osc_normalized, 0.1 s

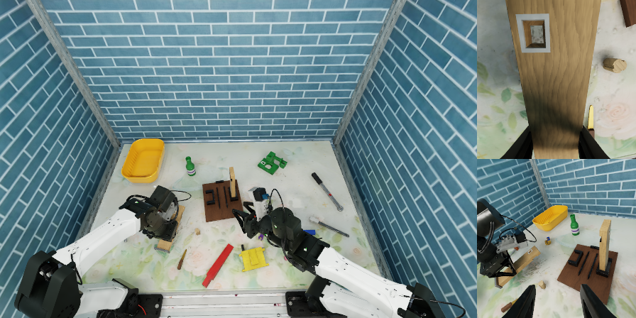R 233 -59 233, 67 70 -26, 65 -72 -25, 46. L 217 205 84, 15 -6 -99, -26 -97 2, 44. Camera -126 -45 914, 64 -1 -77, -2 -100 0

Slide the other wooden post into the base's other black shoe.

[-0.045, 0.091, 0.007, 0.020, 0.015, 0.022, -0.03, 0.005, -0.022, 0.020, -0.015, -0.054, -0.040, 1.00]
